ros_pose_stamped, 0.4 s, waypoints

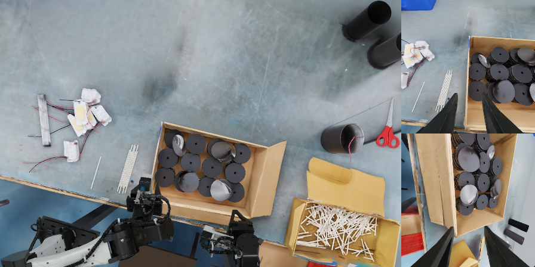R 244 -209 185, 51 28 -81, 83 8 55, 52. L 278 65 182, 73 10 -68, 14 -99 0, 41. Camera 428 -50 1255, 4 1 -100, 28 -96 0
right_pose: {position: {x: 0.2441, y: -0.2094, z: 0.1848}, orientation: {x: 0.616, y: 0.726, z: 0.285, w: 0.108}}
right_gripper: {position: 0.0519}
left_pose: {position: {x: 0.2783, y: 0.0647, z: 0.1816}, orientation: {x: -0.914, y: -0.065, z: -0.399, w: 0.026}}
left_gripper: {position: 0.0409}

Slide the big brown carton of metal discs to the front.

right_pose: {position: {x: 0.2379, y: -0.2237, z: 0.2168}, orientation: {x: 0.630, y: 0.721, z: 0.253, w: 0.139}}
left_pose: {position: {x: 0.2810, y: 0.0697, z: 0.2256}, orientation: {x: -0.910, y: -0.056, z: -0.408, w: 0.042}}
left_gripper: {position: 0.0422}
